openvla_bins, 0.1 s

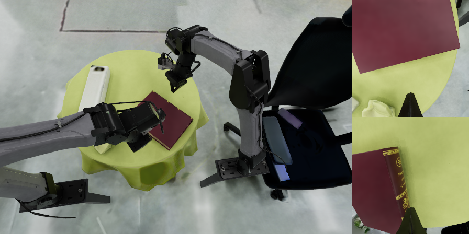R -11 -116 764, -31 60 74, 65 -43 62, 0. L -122 63 636, 9 16 98, 59 78 -18, 0. Camera 719, 9 -44 -90

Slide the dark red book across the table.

128 128 128 128 128 128 0 131 130 131 127 129 131 0
